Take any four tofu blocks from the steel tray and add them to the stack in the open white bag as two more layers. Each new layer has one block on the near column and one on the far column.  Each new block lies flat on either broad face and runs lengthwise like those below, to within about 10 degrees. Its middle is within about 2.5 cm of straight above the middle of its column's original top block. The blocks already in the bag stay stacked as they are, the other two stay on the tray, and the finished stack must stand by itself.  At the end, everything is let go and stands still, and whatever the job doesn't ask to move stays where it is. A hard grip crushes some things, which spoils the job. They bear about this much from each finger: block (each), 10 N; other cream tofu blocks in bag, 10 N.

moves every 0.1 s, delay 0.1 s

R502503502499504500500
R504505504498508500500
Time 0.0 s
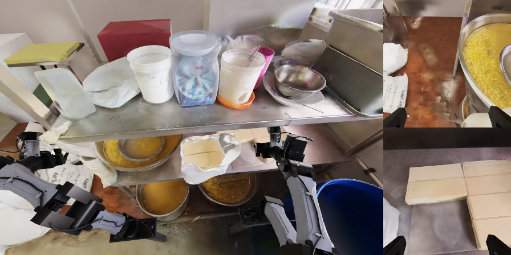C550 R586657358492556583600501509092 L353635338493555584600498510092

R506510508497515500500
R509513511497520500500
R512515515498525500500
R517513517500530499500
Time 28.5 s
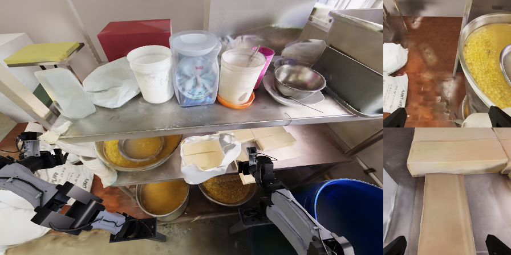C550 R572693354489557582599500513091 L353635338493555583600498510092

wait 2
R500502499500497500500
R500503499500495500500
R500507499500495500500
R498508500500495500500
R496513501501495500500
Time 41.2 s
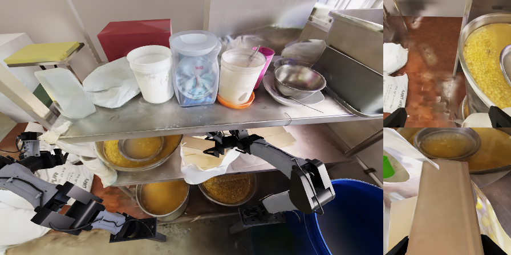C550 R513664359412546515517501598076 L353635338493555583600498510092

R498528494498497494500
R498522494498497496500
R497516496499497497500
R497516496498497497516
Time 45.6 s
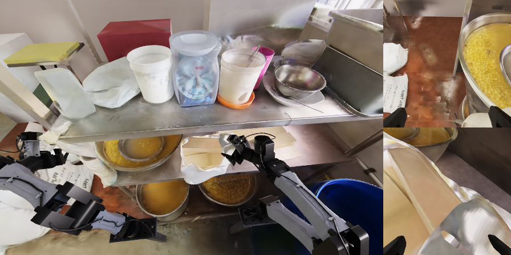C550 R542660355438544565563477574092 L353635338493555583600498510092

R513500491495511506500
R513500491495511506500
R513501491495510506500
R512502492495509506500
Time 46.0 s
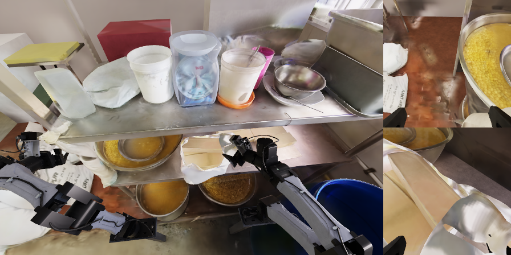C550 R543658353439542567567481572092 L353635338493555583600498510092

R510503495496508505500
R509505498496507503500
R509505499497507502500
R509504500497507502500
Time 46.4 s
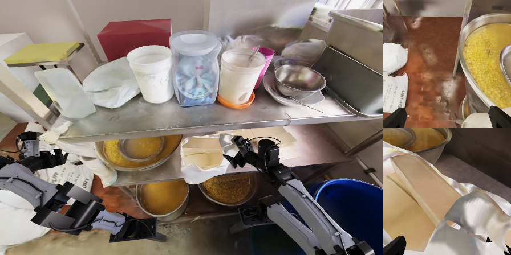C550 R544658351439541568568484571092 L353635338493555583600498510092

R509504500497507502500
R507503499498505501500
R505502500499503501500
R503501500
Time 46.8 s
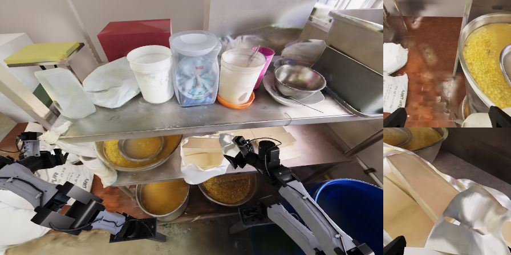C550 R545659351441542569571486569092 L353635338493555583600498510092

hold
hold
hold
hold
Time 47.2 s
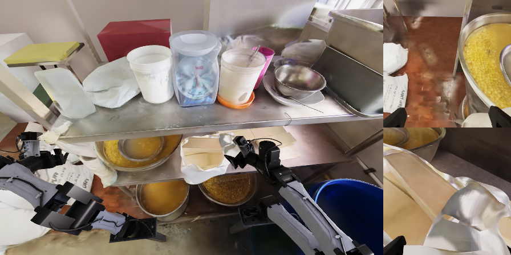C550 R546659351442542570572487568092 L353635338493555583600498510092

R494499503499496500500
R488500506498492501500
R479499510497487501500
R471495514498481502500
R463487518502475503500
R457480519506471504500
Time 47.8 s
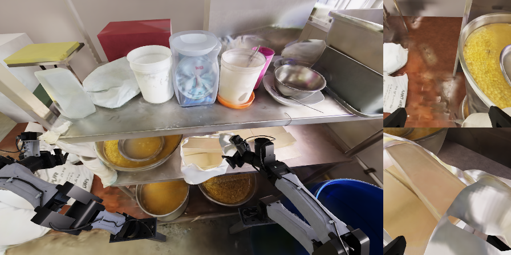C550 R542665353437550560567495574092 L353635338493555583600498510092

R453478520508468506500
R451476521509467507500
R450479519509467508500
R451483514508468508500
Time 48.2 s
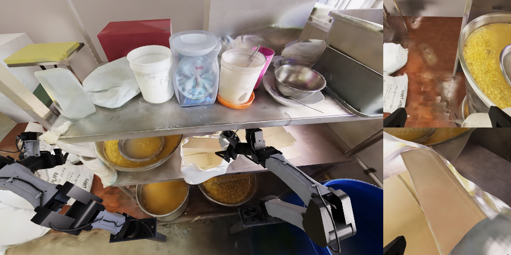C550 R530665361422550539546501589092 L353635338493555583600498510092

R460485508508473507500
R466485506508477507500
R470487504507480507500
R472489504505481507500
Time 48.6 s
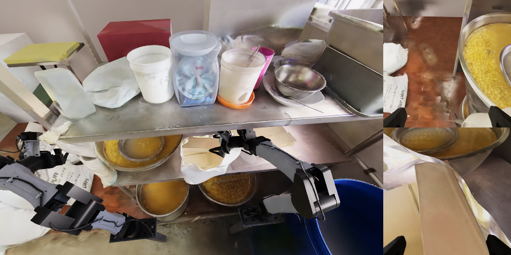C550 R522665364415546526530502595092 L353635338493555583600498510092

R474492503504483506500
R479491501504486505500
R481493499503487505500
R482494499502488505500
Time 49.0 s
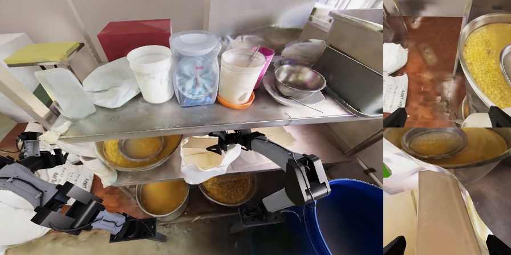C550 R518664366412543518521501598092 L353635338493555583600498510092

R481497499501487505500
R480498499501487504500
R482497498501488504500
R485496496501490504500
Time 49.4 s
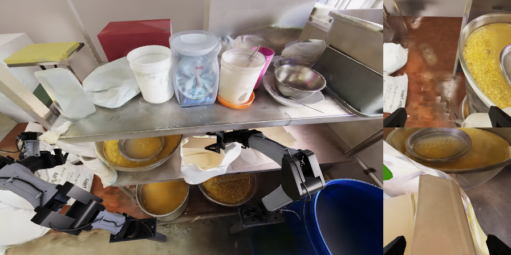C550 R515664368410541513515501599092 L353635338493555583600498510092

R488497494500492503500
R489497494500492503500
R489498494500493503500
R489498494500493502500
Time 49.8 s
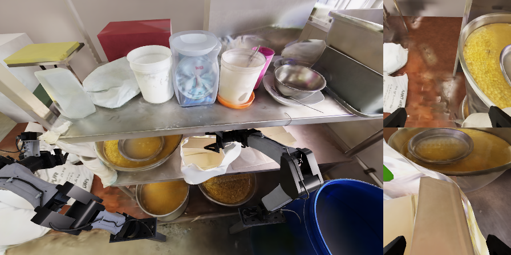C550 R514664368409540512513501599092 L353635338493555583600498510092

R492499495499494502500
R495498497500496501500
R499499498
hold
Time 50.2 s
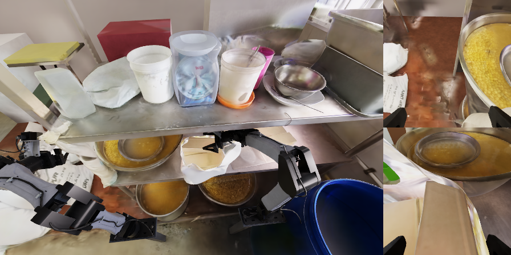C550 R512663367408539507508501600092 L353635338493555583600498510092

hold
hold
hold
hold
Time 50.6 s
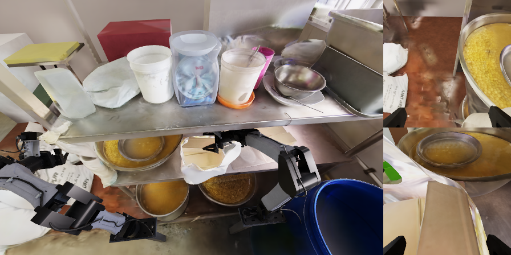C550 R512663366408539506507501600092 L353635338493555583600498510092

R502504500500498498500
R504507500499496496500
R504514500499496494500
R504519498498498493500
R504522497498500494500
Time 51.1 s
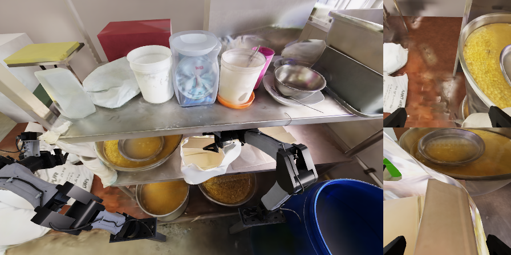C550 R512665367409541503504501600092 L353635338493555583600498510092

R504521499499501494500
R504519500499502495500
R503519499499502496500
R503516499499502496500
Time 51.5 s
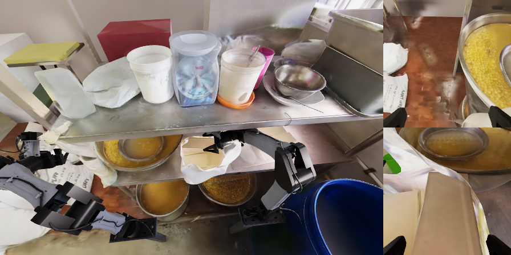C550 R512667366410544502503501600092 L353635338493555583600498510092

R503516498499502496500
R503514499499502497495
R503513499499502497495
R503513499499502497495
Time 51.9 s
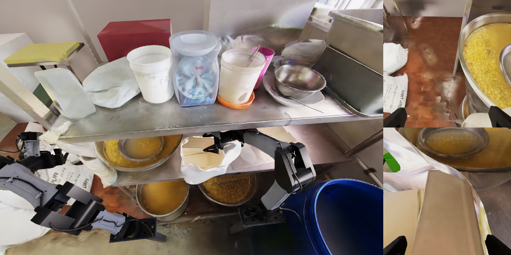C550 R512668366410544502503501600089 L353635338493555583600498510092

R503513499499502497495
R503513499498502497495
R503512497497502497495
R503511496496502497495
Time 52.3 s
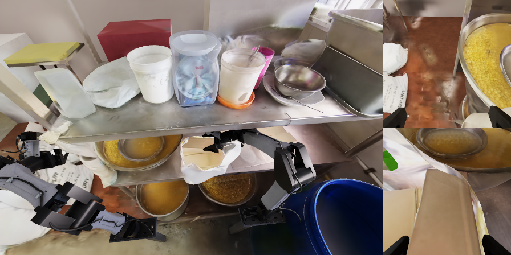C550 R512668367410544504503497600081 L353635338493555583600498510092

R503510496495501498495
R503510495495501498495
R503510496495501497495
R503511496495502497495
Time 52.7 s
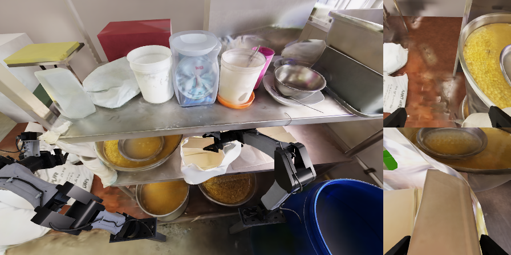C550 R512668367410543504503496600077 L353635338493555583600498510092

R503510497495502497495
R503510497495502497495
R503510497495502497508
R503505497495502499500
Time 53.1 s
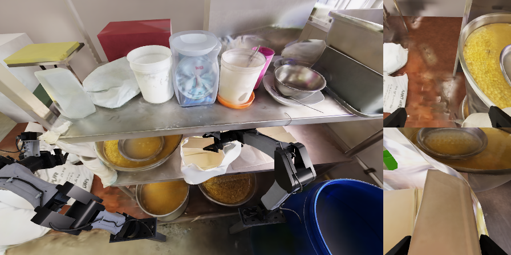C550 R512668367410543504503496600076 L353635338493555583600498510092

R503501497495502500500
R503497496495500501500
R503494496495499503500
R503494495495497503500
R503493494495494504500
R502494493495492504500
R501494492495490504500
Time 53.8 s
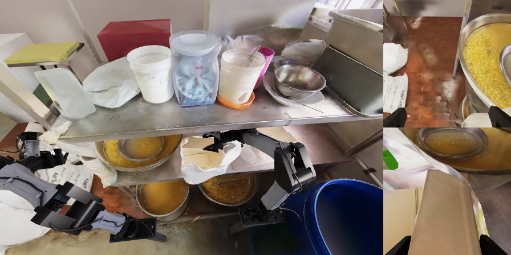C550 R512668367410543502501496600076 L353635338493555583600498510092

R501497492495491502500
R501499493495492501500
R501503494495494500500
R501507494495496498500
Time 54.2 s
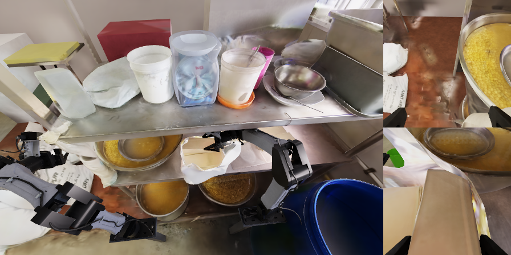C550 R513668367410544498496497600076 L353635338493555583600498510092

R501511494495497498500
R501514495495497497500
R502514495495498497500
R501513495495498497500
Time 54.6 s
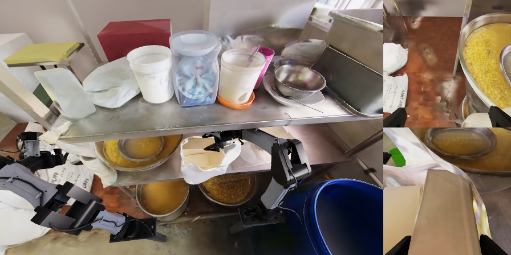C550 R512668367410544496494496600076 L353635338493555583600498510092

R502513495495498497516
R502513495495498497516
R502513497495499497510
R502513500497499497500
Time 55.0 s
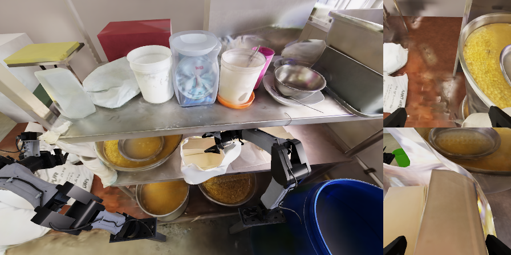C550 R513669365410544494493498600091 L353635338493555583600498510092

R502512501497500497500
R501512501497500497500
R501506501496500500500
R501499501496501503500
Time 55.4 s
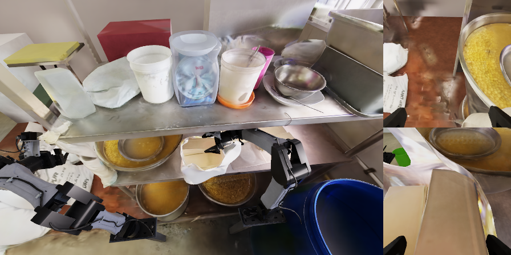C550 R513669365410544494492498600091 L353635338493555583600498510092

R501492500496502507500
R501485500496503511500
R503480496496506511500
R504476493497509510500
R510474489497512508500
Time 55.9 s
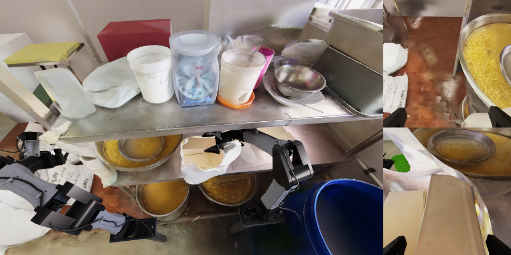C550 R513667365407537497496497600092 L353635338493555583600498510092

R514471488497515507500
R520470491498518505500
R523470495501521504500
R528470498503524502500
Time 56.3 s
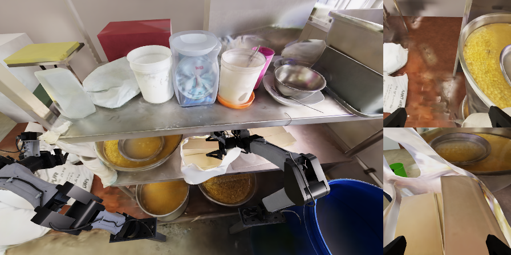C550 R517665357407536506508505600092 L353635338493555583600498510092

R531470499505526501500
R533470499507527500500
R534472499507528500500
R535475499507528500500
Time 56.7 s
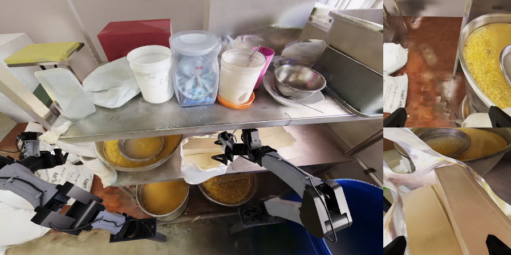C550 R525663352412539527531506595092 L353635338493555583600498510092

R536479499505528499500
R527482502504521500500
R526486501502519500500
R525489500501518500500
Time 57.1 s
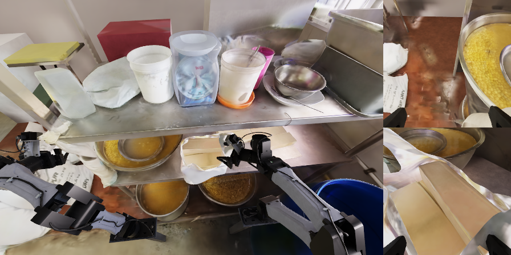C550 R534661350422541548553502585092 L353635338493555583600498510092

R524488499501516500500
R522485499503515501500
R519485500503513501500
R517487499503512501500
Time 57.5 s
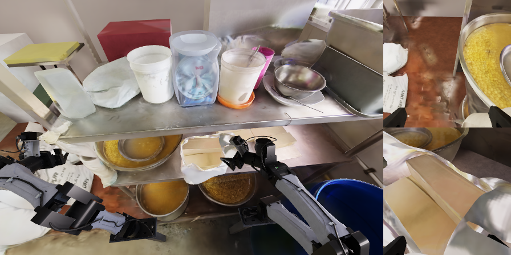C550 R540662349429544555562502578092 L353635338493555583600498510092

R516485500504510501500
R513484501505508501500
R512483502505508501500
R511483501505508501500
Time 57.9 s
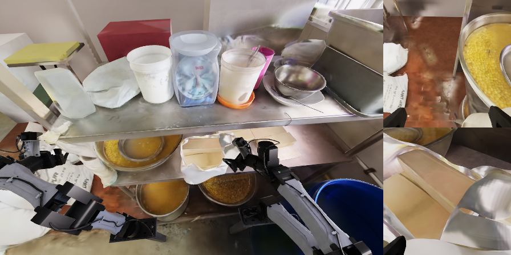C550 R543663348434546560568502573092 L353635338493555583600498510092

R512483500505508502500
R510482501506507502500
R508482502506505502500
R506481504506504502500
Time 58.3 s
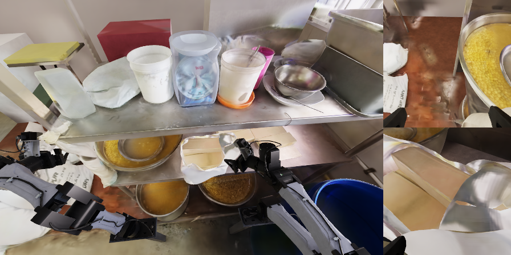C550 R545664347438547562572502570092 L353635338493555583600498510092

R505481504506503503500
R504480504507503503500
R504480504507503503500
R502481504507502502500
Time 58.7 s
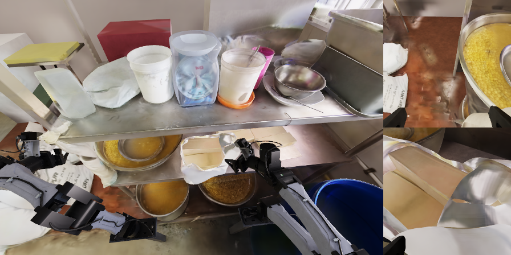C550 R546663347439547564573502568092 L353635338493555583600498510092

R501484504506501502500
R500486504505501501500
R500487504504500501500
R499487504504500501500
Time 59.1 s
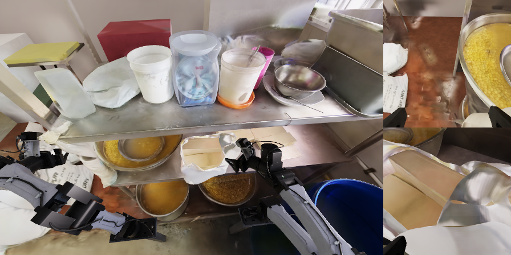C550 R547662347439545565574502567092 L353635338493555583600498510092

R499488503504500501500
R499492502503500501500
R499497501
hold
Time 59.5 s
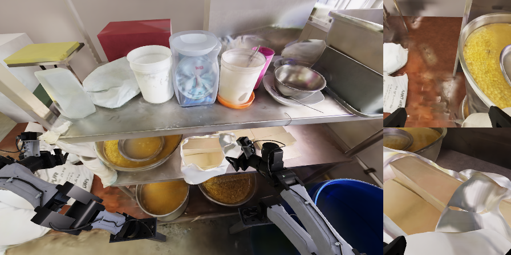C550 R546660348439543567574501567092 L353635338493555583600498510092

hold
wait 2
R505502501500502499500
R509503502499505499500
R515506504499509499500
